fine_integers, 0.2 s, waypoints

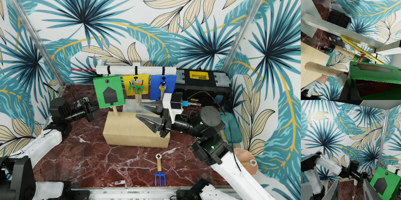R 169 -47 493, 21 95 22, 97 -22 4, 40. L 367 158 260, 56 -82 -11, 34 10 94, 4. Camera -108 -64 896, 62 -2 -78, 0 -100 2
16883,-4738,49333,-11738,-9836,-15103,3987,36655,15804,26033,15053,7630,1867,366

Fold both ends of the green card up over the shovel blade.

16859,-4733,49331,-11727,-9860,-15081,3966,37256,16193,25821,14975,8106,2107,0
